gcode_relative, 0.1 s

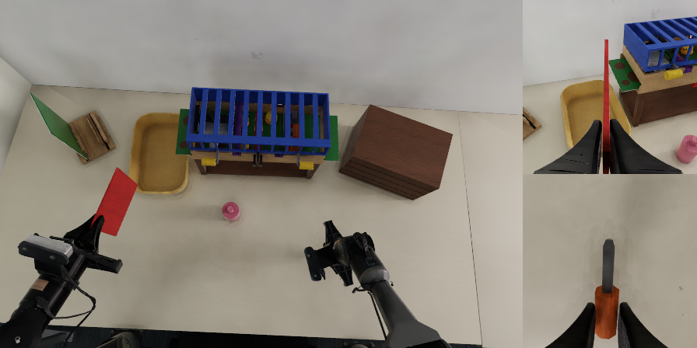R 257 -223 41, 0 1 -100, 95 32 0, 16. L 275 290 333, 88 -21 -42, -23 -97 0, 4. Camera 195 -3 1002, 28 -2 -96, 5 -100 3

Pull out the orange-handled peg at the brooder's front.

T1 G91 G1 X0.4 Y0.1 Z0.0 A0.0 B0.0 C0.0 S0.4
T2 G91 G1 X0.0 Y0.0 Z0.0 A0.0 B0.0 C0.0 S0.0
